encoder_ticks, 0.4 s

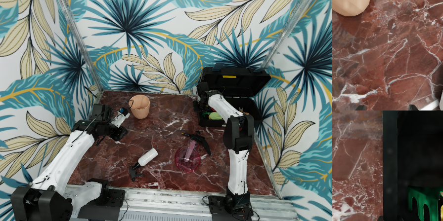R joints 15 127 112 -51 8 10, 519 -187 94, 41 -3 -91, 5 -100 5, 12. L joints -3 63 54 -49 15 23, 275 244 173, 48 -29 -83, -51 -86 1, 42. Camera -101 20 817, 64 1 -77, 6 -100 3
2223,3496,3324,1472,2143,2163,12,2013,2766,2664,1490,2222,2307,42

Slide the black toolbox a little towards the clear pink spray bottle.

2266,3520,3351,1456,2124,2199,0,2013,2766,2664,1490,2222,2307,42
